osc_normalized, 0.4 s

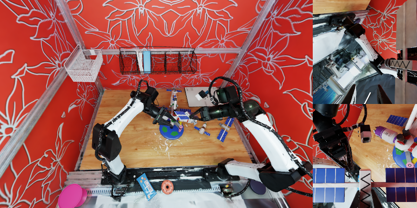R 205 -101 333, 19 79 -58, 44 -60 -67, 16. L 193 -1 301, -43 -85 -31, 50 -51 70, 31. Camera -148 96 863, 64 -2 -77, -3 -100 1

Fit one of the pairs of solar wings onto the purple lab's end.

[-0.186, 0.064, -0.063, 0.002, 0.081, 0.141, 1.00, -0.002, -0.003, 0.002, 0.000, -0.002, -0.001, 0.32]
